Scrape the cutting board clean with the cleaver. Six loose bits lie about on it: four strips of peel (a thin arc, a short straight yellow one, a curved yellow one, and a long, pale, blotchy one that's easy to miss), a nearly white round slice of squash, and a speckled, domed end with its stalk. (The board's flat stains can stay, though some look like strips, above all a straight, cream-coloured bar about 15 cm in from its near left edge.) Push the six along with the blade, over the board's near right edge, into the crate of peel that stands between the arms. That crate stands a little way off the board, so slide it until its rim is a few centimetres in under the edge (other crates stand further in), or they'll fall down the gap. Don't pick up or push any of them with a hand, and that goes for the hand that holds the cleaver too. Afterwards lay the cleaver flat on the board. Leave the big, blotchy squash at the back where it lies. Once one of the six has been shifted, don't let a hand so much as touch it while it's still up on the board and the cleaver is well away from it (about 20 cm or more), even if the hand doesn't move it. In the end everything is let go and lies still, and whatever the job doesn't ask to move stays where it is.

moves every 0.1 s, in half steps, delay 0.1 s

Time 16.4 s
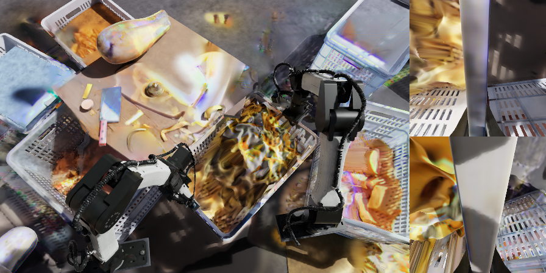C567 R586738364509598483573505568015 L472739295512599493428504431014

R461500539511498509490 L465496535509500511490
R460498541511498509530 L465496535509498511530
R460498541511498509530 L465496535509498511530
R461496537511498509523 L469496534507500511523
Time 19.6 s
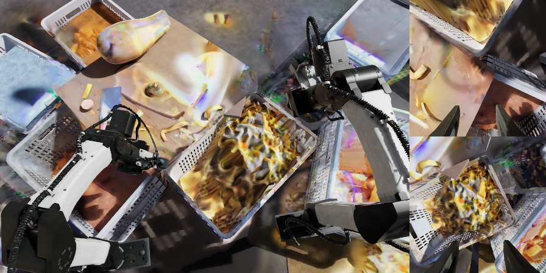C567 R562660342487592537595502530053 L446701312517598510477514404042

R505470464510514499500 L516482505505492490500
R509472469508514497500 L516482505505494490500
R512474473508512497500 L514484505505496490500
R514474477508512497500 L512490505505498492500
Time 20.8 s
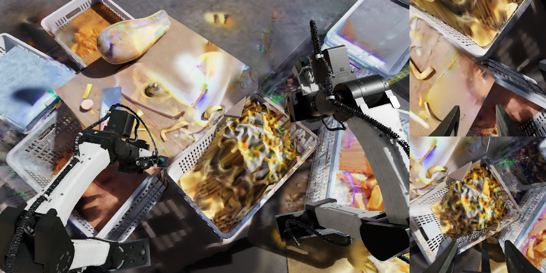C567 R560655336487590542598504521054 L448698312521597512481516403042

R513482493508504495500
R508490495504502496500
R504498500
hold
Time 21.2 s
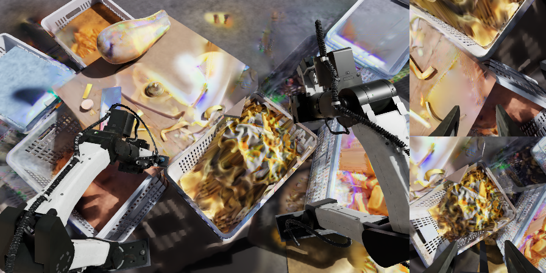C567 R561653335490589545598502519054 L448698313521597513481517403042

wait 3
L485500509500484498500
L470498518503468492500
L458498527503454488500
L455498528505448484500
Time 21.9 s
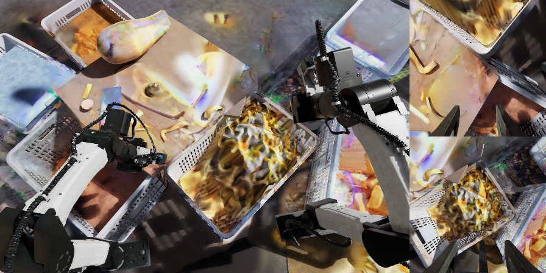C567 R562652335490588546598501519054 L445698315521596516489518402042

L460504523503446484500
L464506521502446482500
L464504525502446482500
L462504527504444480500
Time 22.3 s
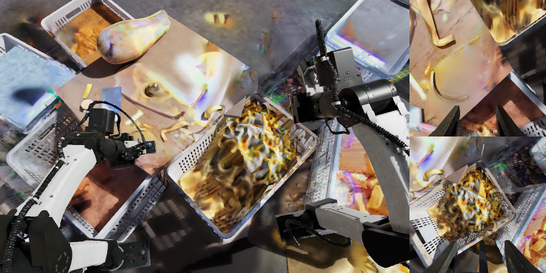C567 R562652335490588546598501519054 L438697319522594525515522404042

L462504527504444480500
L462504527506444480500
L463500531506444480500
L461500531506444480500
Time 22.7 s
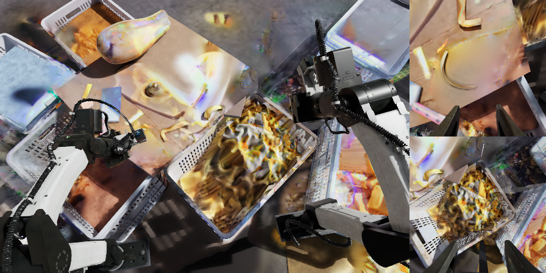C567 R561653335490589545598501519054 L431696324521592533542522412042

L459500533508444481500
L459502533508442481500
L459504531506442480500
L457502533508442481500
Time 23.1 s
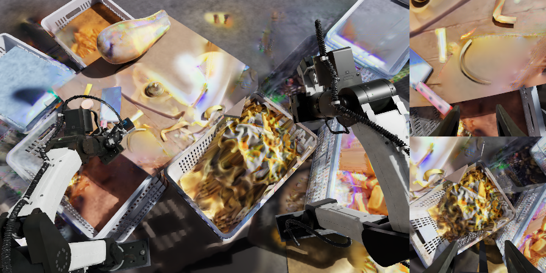C567 R561653335490589545598501519054 L425695329518589542566521428042

L453504534508442481505
L451508534506442482505
L451510534506440482500
L449514534503440484500
